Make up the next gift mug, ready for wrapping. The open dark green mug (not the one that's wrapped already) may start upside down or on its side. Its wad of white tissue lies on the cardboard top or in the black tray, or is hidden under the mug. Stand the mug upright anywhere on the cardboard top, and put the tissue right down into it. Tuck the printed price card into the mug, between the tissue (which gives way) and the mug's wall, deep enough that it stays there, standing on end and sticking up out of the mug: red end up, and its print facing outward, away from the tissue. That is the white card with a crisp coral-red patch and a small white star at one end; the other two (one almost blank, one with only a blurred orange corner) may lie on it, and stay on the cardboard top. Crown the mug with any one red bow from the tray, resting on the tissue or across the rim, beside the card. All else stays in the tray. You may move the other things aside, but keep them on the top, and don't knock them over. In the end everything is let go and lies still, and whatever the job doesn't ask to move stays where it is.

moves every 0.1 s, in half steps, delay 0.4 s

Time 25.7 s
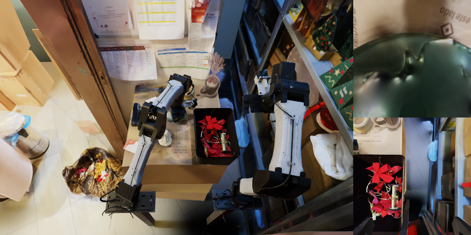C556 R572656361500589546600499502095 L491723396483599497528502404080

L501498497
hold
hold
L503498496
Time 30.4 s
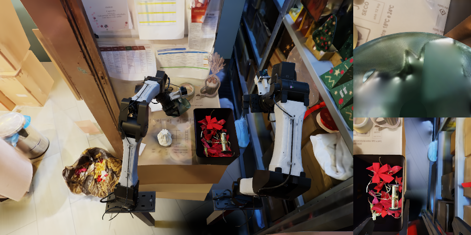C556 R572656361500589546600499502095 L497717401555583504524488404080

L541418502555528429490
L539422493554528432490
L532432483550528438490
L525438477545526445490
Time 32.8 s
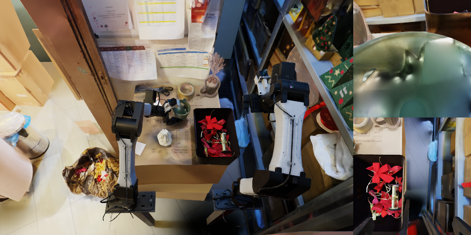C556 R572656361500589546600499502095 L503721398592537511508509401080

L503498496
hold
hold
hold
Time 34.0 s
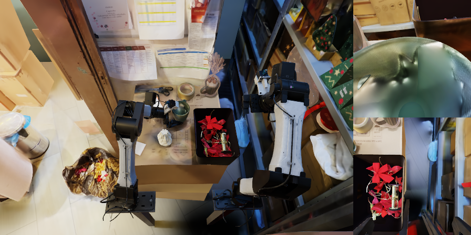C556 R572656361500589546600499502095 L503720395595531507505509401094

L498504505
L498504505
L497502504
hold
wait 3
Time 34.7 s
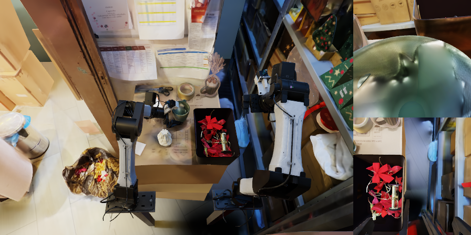C556 R572656361500589546600499502095 L503721395595532508505509401094

L501496502
L501496502
hold
hold
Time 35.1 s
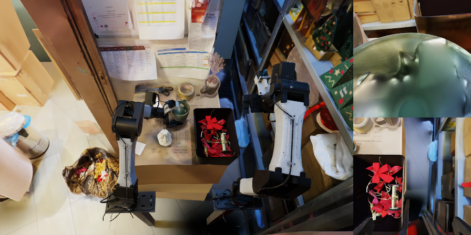C556 R572656361500589546600499502095 L503721395594532508506509401094

hold
L488496493498502501500
L474492488
L463486487
L453480489497500499500
L454468491
L460456490499502498500
L465448488499502498500
L469442486497502499500
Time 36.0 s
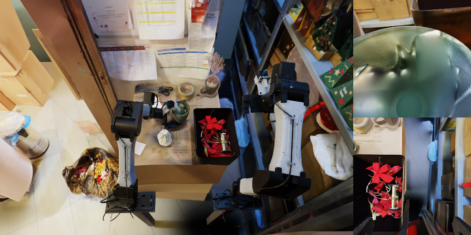C556 R572656361500589546600499502095 L500722394594534507505508400094

L469440482495500503500
L469442477492498506500
L468442471489496514500
L467440465488494521500
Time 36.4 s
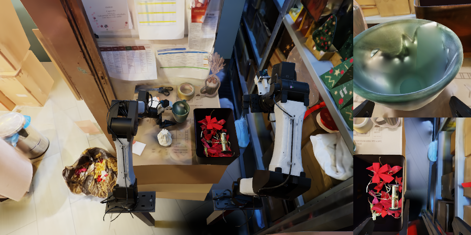C556 R572656361500589546600499502095 L494720394593537508506506400094

L467436454483490530500
L465434446482488537500
L465434432479484543500
L465442419476482547500
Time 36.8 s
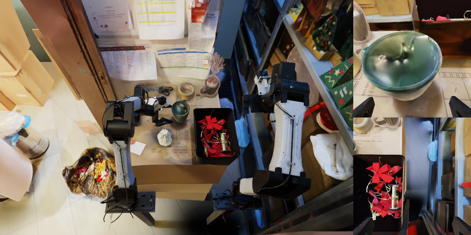C556 R572656361500589546600499502095 L489713392591541507506504400094

L467458409474480548500
L467472403472478549500
L472486405474476548500
L472496414478476546500
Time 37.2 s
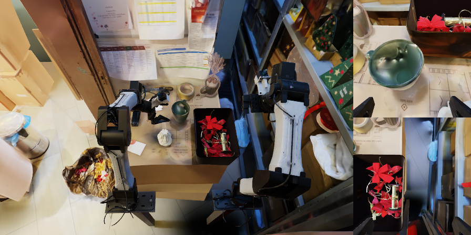C556 R572656361500589546600499502095 L485701387582556511511504401094

L475504434482480535500
L476510445485480529500
L477516451488480526500
L481514451492482524500
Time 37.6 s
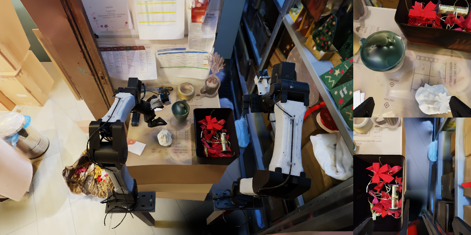C556 R572656361500589546600499502095 L481693375566574514519502402094

L489514463495486518500
L492516475497488512500
L495522480495490509500
L498524486496492506500
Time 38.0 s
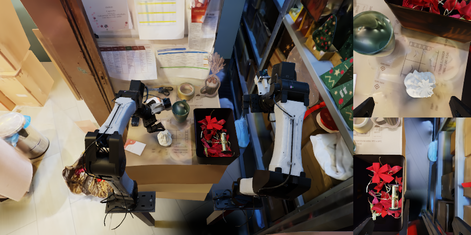C556 R572656361500589546600499502095 L478693367553583515526500403094

L500520487498494505500
L501516488500494504500
L500508491
L499504494
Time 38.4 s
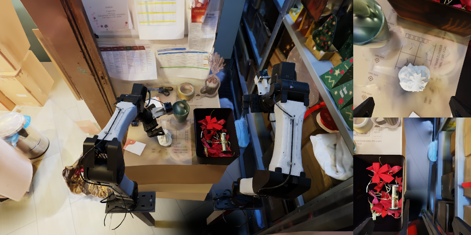C556 R572656361500589546600499502095 L478695363547587515529500404094

L498502496
L500502496
L499502494
L499502494
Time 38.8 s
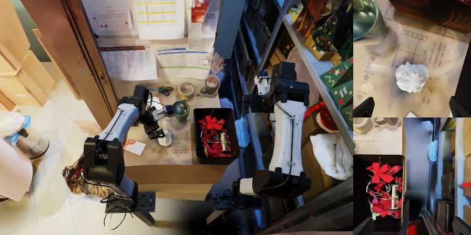C556 R572656361500589546600499502095 L478698362545588514530500404094

L499500494
hold
hold
hold
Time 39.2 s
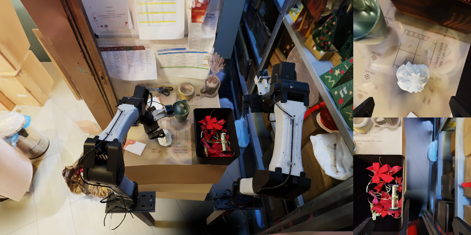C556 R572656361500589546600499502095 L478698362545588515530501405094

hold
hold
L505518502500500500474
L509536505500500500474
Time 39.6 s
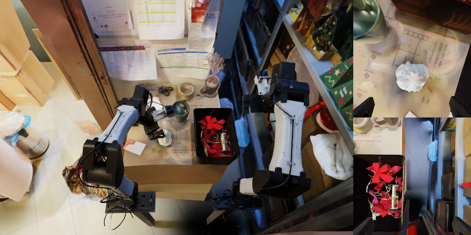C556 R572656361500589546600499502095 L478698362545588516532501405094

L513550505500500500486
L512552512
L511548514
L508538516
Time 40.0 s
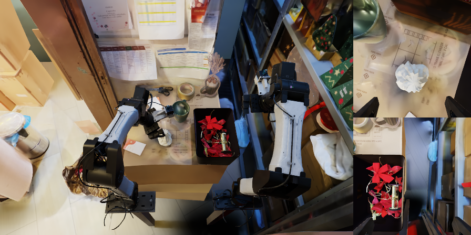C556 R572656361500589546600499502095 L478699362545588516532501405076

L507536514
L506532513
L507534510
L506532508
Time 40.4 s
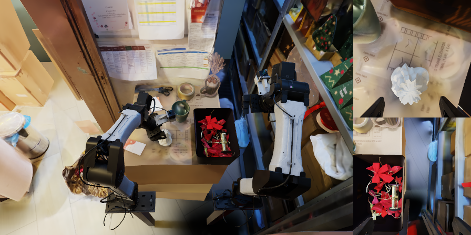C556 R572656361500589546600499502095 L480705361545588516531501405069

L505532506
L505532506
L504530505
L503524505
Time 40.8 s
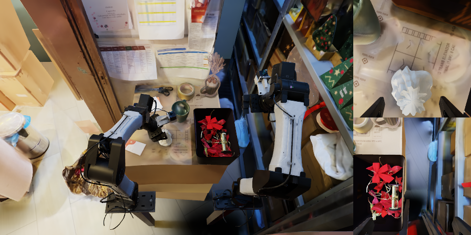C556 R572656361500589546600499502095 L481709362545588517531502405069

L500520504
L499516503
L498516501
L500516500
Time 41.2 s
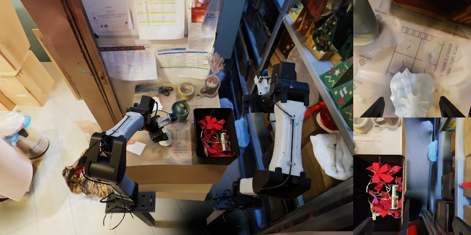C556 R572656361500589546600499502095 L482711363545588517531502405069

L500516500
L500514500
L500508500
hold
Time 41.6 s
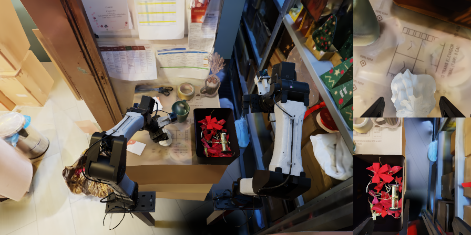C556 R572656361500589546600499502095 L482711363545587518532503405069

hold
hold
L500500500500500500460
L500500500500500500460
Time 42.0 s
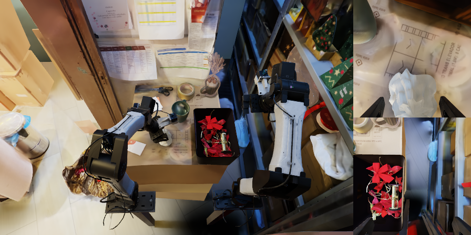C556 R572656361500589546600499502095 L482713363545588516532501405069

L500500500500500500472
L500500500500500500488
L500500500500500500488
L500500500500500500488
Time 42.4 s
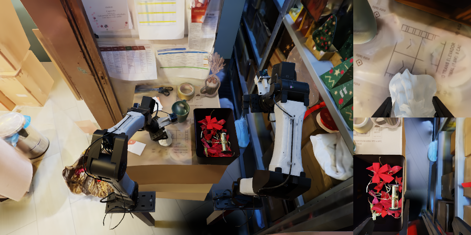C556 R572656361500589546600499502095 L482713363545588516532501405043

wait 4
L497484490496500500490
L495468480489500501490
L493436477487500502490
L495404480490500503490
L500378509495492503490
L505364529497482504490
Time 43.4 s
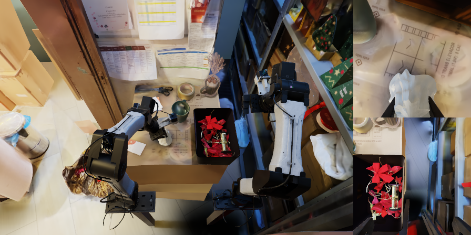C556 R572656361500589546600499502095 L481713363544588515532500405035

L514372553496474506490
L524396564490470507490
L527430565482466509490
L525448561480462510490
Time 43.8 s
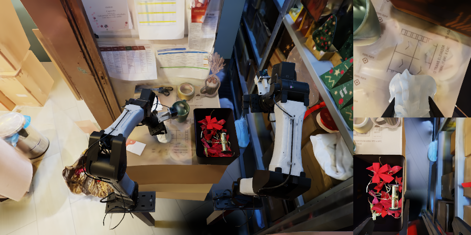C556 R572656361500589546600499502095 L482701364543589513533498406035

L524454555485462510490
L525454552488462508490
L517466536490468507490
L521476539492466506490
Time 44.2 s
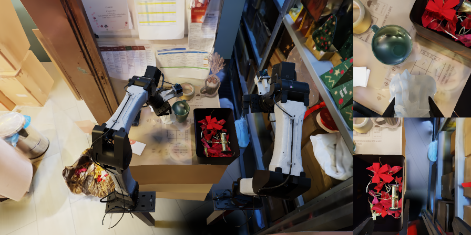C556 R572656361500589546600499502095 L487683378540590520545499411035

L526484545494464505490
L524486542497468504490
L526504536498472501490
L520516528498476501490
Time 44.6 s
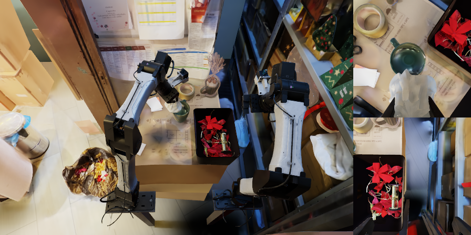C556 R572656361500589546600499502095 L493676388534591523559498419035

L522514532501480502490
L524512535504484500490
L518504533506488499490
L508504521506492499490
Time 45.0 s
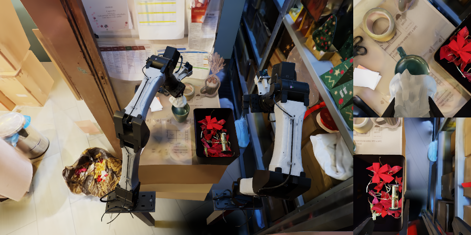C556 R572656361500589546600499502095 L499676395530592526569498428035

L502502514506494499490
L500506509
L497508504503498501490
L499498503
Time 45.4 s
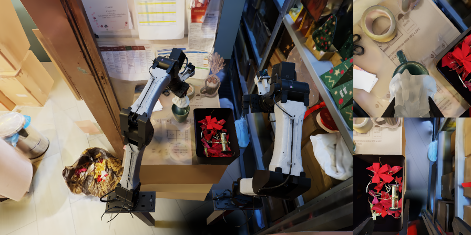C556 R572656361500589546600499502095 L502680398527593526574497433035

L499490503506500499490
L498490501506500499490
L498480501508500498490
L499476503508500498490
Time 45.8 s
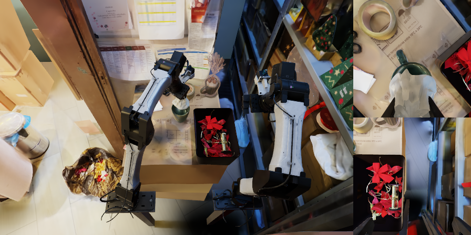C556 R572656361500589546600499502095 L502684398526593525575496434035

L499470503510500497490
L499468503510500497490
L499468503510500497490
L498470501508500498490
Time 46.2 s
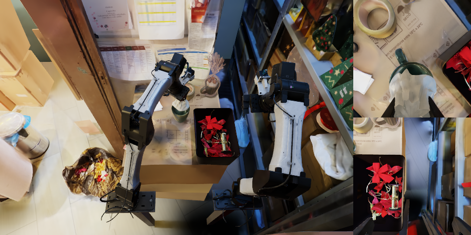C556 R572656361500589546600499502095 L502687398525594523575496434035

L500472500506500499490
L500482500
L501490502
hold
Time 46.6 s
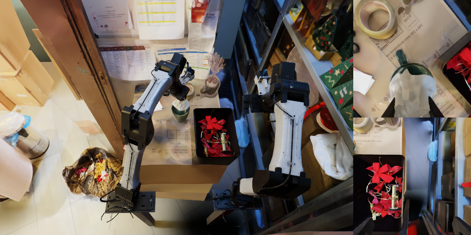C556 R572656361500589546600499502095 L502686399526593524575497434035

hold
hold
L499506498
L499508498
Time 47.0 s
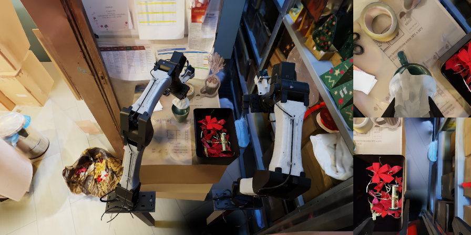C556 R572656361500589546600499502095 L502683399526593527575498434035

L500506500
L500506500
L500506500
L500506500
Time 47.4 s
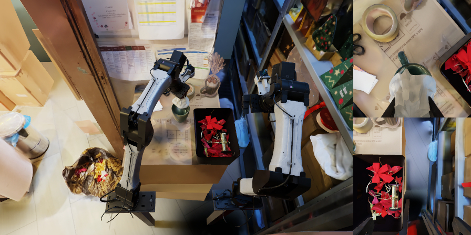C556 R572656361500589546600499502095 L502682399526593527575498434035

L500506500
L500506500
L500506500
L500506500
L500506500
L500506500
L500506500
L500504500
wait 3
L501514502
L503528501
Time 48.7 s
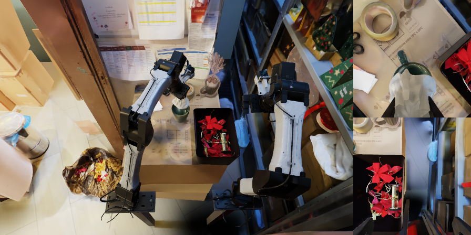C556 R572656361500589546600499502095 L502683398526593527575498434035

L503542501
L504536503
L505530506509500496490
L507524510513500494490
L509522514514500493490
L510520515514500493490
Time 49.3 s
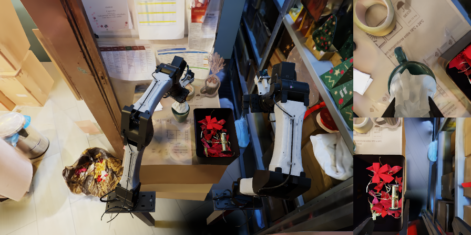C556 R572656361500589546600499502095 L502692397524595522575496434035

L509516514513500494490
L506502513511500495490
L507494510511500495490
L506492508509500496490
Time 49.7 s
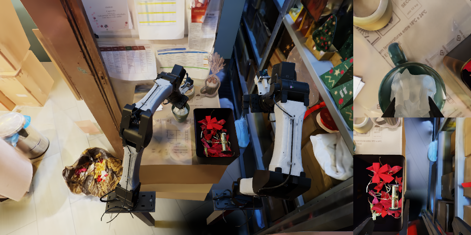C556 R572656361500589546600499502095 L501702397524595522575496434035

L503496507507500497490
L504494505507500497490
L504496505507500497490
L504498503505500497490
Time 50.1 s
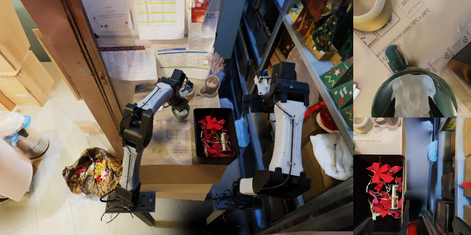C556 R572656361500589546600499502095 L502708398525594524575497434035

L504494505505500497490
L504490503505500497490
L502490504
L501488502
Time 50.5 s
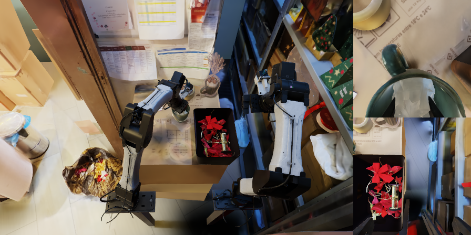C556 R572656361500589546600499502095 L502710398525594525575497434035

L501486502
L500486500
L500486500
L500486500
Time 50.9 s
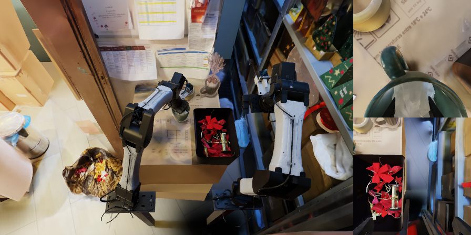C556 R572656361500589546600499502095 L502711398526593526575498434035

L500488500
L500488500
L501490502
L501494502
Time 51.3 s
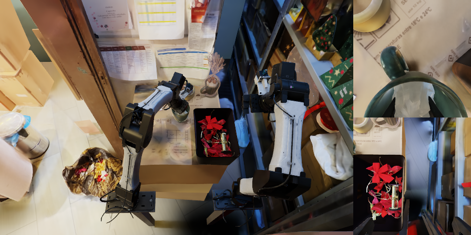C556 R572656361500589546600499502095 L502711398526593526575498434035

hold
hold
hold
L501498502500500500514
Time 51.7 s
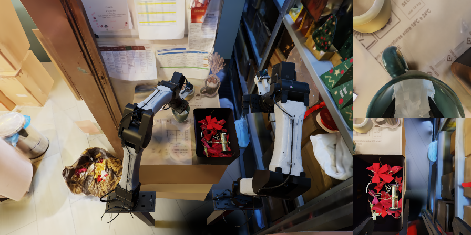C556 R572656361500589546600499502095 L502710398526593527575498434035

L501498502500500500509
L501498502500500500505
hold
hold
hold
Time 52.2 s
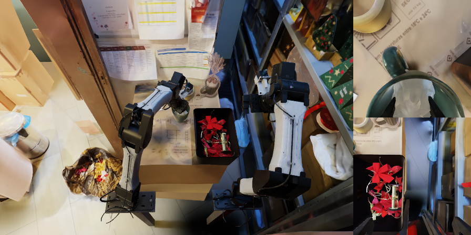C556 R572656361500589546600499502095 L502710398526593527575498434041

hold
hold
L499504498
L499504498
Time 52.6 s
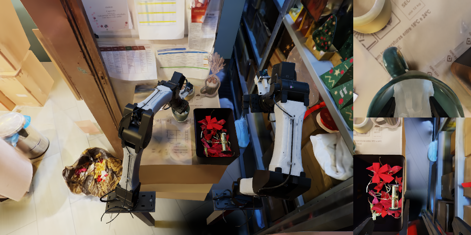C556 R572656361500589546600499502095 L502710398526593527575498434043

L499504498
L499504498
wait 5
L495488489496500502500
L487474477493500503500
L480444472490492503500
L474416473491486500500
L462406472491472495500
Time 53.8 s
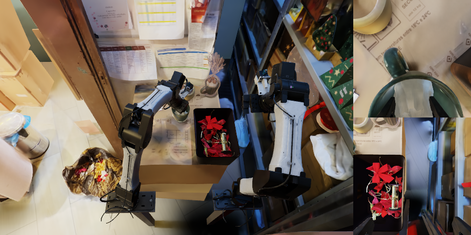C556 R572656361500589546600499502095 L502709398526593527575498434043

L451414468490462494500
L437446461484454494500
L432472464480450494500
L430496465476448496500
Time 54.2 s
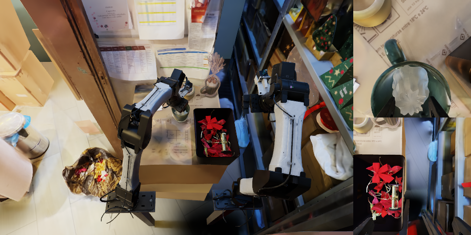C556 R572656361500589546600499502095 L501703395525594523577496436043

L432512460473448495500
L433520457471448496500
L433520457473448495500
L435518458475448494500
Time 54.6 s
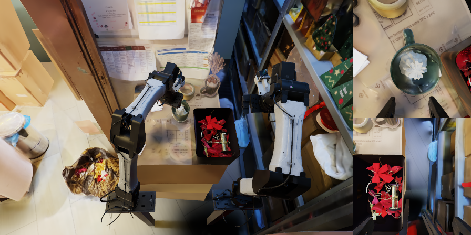C556 R572656361500589546600499502095 L494692391524594525588490453043

L437518457477448493500
L439520456477448493500
L442522457477448493500
L442524457476448492500
